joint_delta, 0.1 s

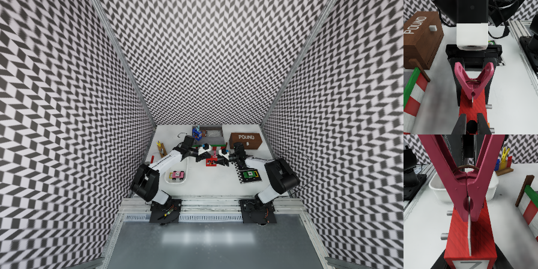R joints 21 94 40 17 -64 -34, 270 -36 134, 0 96 -27, 100 0 -1, 34. L joints -28 87 57 -16 52 40, 270 16 190, 1 -90 -43, -100 -1 0, 10. Camera -112 59 896, 63 1 -77, 0 -100 -1

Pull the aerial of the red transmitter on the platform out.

R499500500501499502466 L501496511485501501490
